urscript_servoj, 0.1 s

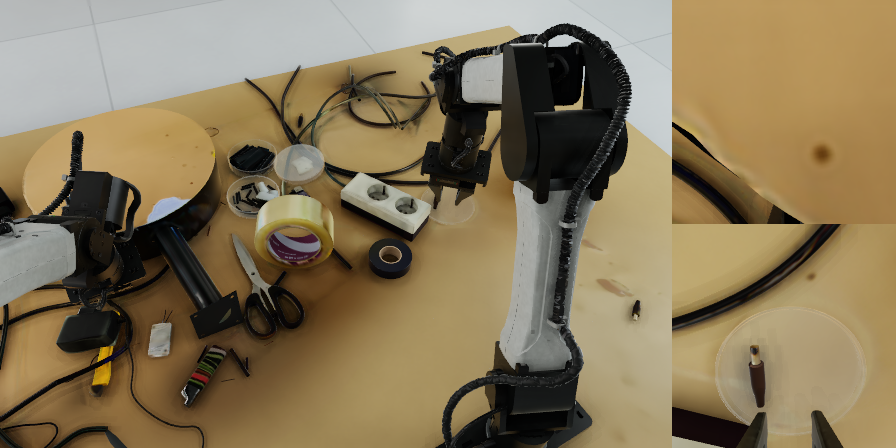R joints -24 117 83 -50 2 20, 363 -477 36, 7 -8 -99, -69 -72 1, 25. L joints -32 133 97 -28 -16 -29, 479 65 14, 50 1 -86, 1 -100 -1, 9. Camera -115 3 691, 58 -32 -75, -48 -88 1
servoj([-0.4166, 2.0475, 1.4465, -0.8757, 0.0424, 0.3517]) # right
rq_move(187) # right
servoj([-0.5617, 2.3247, 1.6891, -0.4836, -0.2825, -0.4979]) # left
rq_move(231) # left

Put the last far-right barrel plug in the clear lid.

servoj([-0.5879, 1.8056, 1.2264, -0.8723, 0.0277, 0.2168]) # right
rq_move(183) # right
rq_move(240) # left
